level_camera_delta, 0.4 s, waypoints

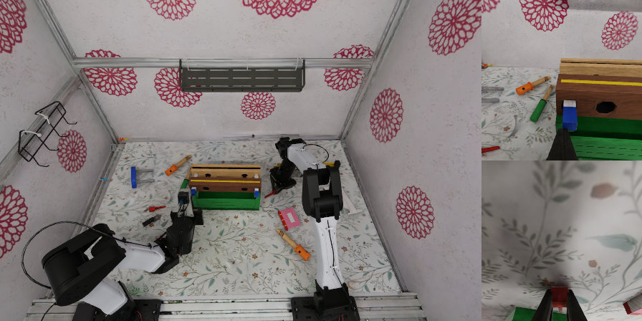R 144 864 555, -21 97 -12, 49 0 -87, 15. L -183 743 442, -1 15 99, 100 1 1, 0. Camera 881, -1 77 64, 100 1 0

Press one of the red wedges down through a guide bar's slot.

R504442497505494497485 L515484481494509507500
